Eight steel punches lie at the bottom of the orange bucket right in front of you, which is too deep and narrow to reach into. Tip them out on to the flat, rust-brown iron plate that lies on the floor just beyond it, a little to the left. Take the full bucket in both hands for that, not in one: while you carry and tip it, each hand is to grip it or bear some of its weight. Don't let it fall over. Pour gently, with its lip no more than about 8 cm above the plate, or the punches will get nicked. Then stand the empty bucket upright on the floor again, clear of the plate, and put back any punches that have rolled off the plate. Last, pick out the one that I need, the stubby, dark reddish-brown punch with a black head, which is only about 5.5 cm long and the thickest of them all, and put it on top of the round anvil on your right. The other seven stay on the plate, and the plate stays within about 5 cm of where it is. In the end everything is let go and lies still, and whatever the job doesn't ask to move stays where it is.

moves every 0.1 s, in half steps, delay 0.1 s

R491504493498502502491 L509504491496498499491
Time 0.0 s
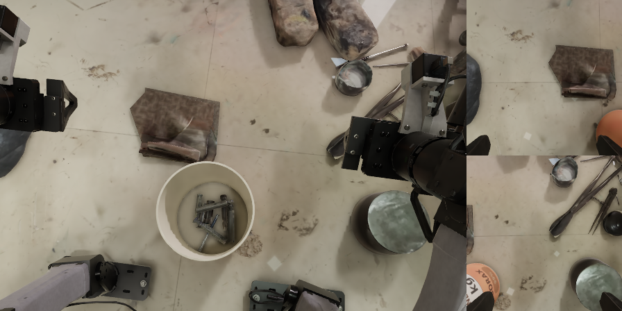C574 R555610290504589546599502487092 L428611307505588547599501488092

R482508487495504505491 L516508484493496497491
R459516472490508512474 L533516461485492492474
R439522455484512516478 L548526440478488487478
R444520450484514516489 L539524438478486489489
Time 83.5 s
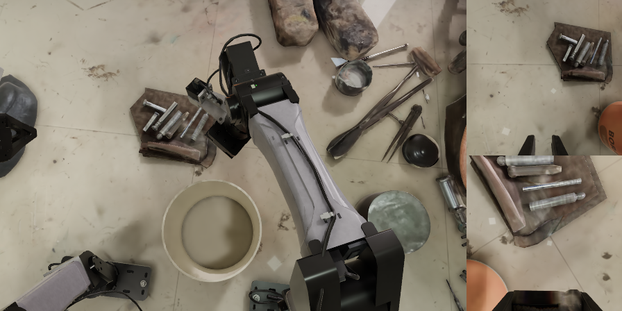C574 R498657308474596511561507579054 L416624298523589540597480488016

R593468444496508486500
R574468455498506488500
R574468453498506488500
R575472446496506486500
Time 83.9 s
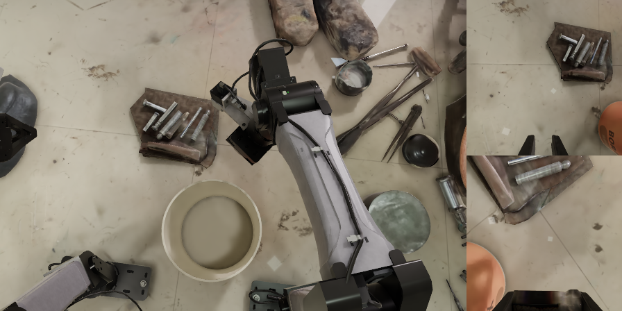C574 R509655304477597512566507575054 L416624298523589540597480488016

R590474436494508487500
R573474447494506487500
R571476445494506487500
R572478441494506487500
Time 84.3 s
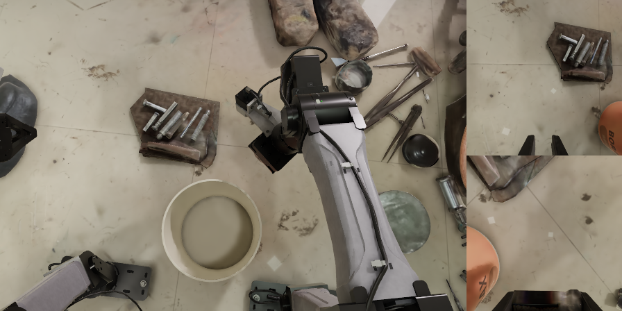C574 R519653300480597512571507570054 L416624298523589540597480488016

R585478431492508487500
R568478441494506487500
R566480440494504487500
R567484435492504487500
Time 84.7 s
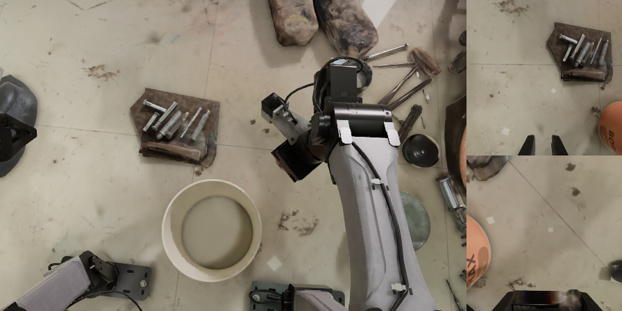C574 R530652295483598512576506565054 L416624298523589540597480488016

R582484427490506487500
R564482438490504487500
R560484439490502487500
R563486436488502488500
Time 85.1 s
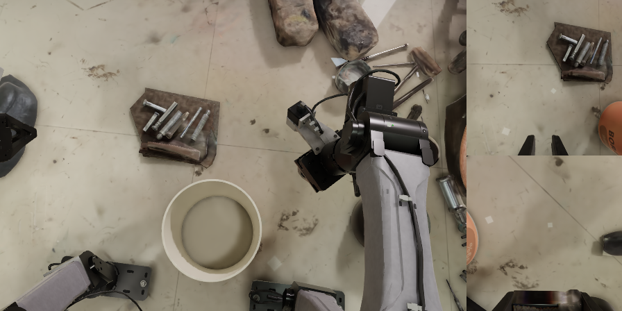C574 R541652290486598511580505559054 L416624298523589540597480488016

R581486429488506488500
R562484438490504489500
R555486437488502490500
R559488435488502490500
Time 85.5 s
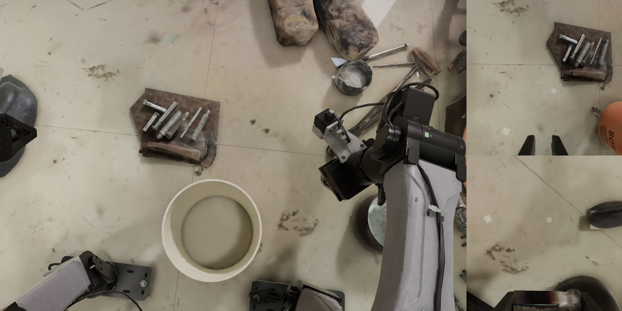C574 R552652286489599510584504553054 L416624298523589540597480488016

R572488429486506490500
R553488437486502490500
R550488440486500490500
R554490439487500492500
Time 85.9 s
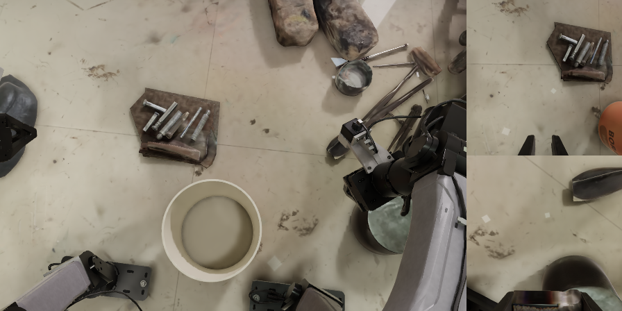C574 R563652280492599509588502548054 L416624298523589540597480488016

R571490435485506492500
R552490444485502492500
R551492450483500492500
R559492451485502492500
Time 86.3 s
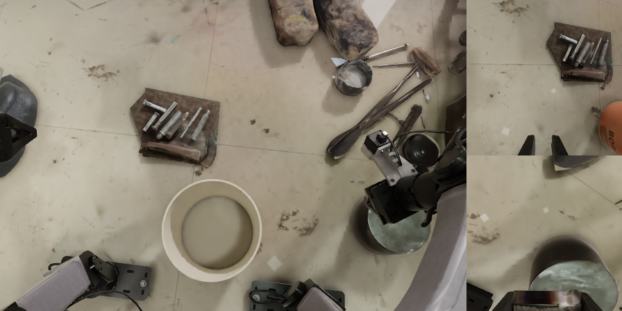C574 R572653275495600507591501542054 L416624298523589540597480488016

R569492449485506492500
R567502450487506492500
R555508462489500492500
R544508469491498491500
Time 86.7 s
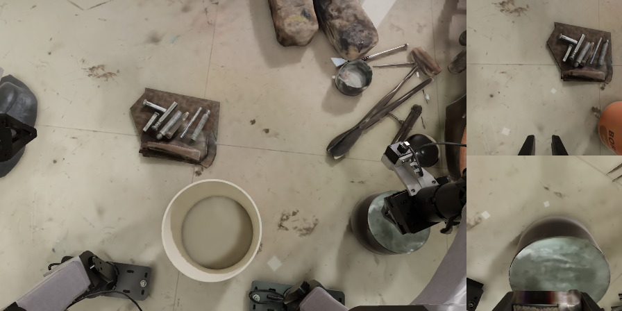C574 R582655269496600503593502537054 L416624298523589540597480488016

R531514477491496491500
R517518481491496493500
R507522481491496495500
R503522479490496498500
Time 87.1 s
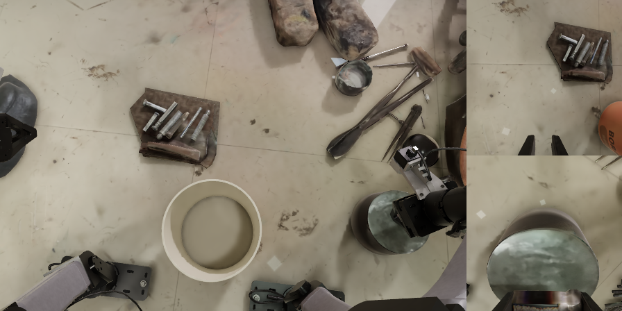C574 R587658268499600504593500536054 L416624298523589540597480488016

R505516479490498498500
R505512481490498498500
R503514479490498498500
R501516478490498498500
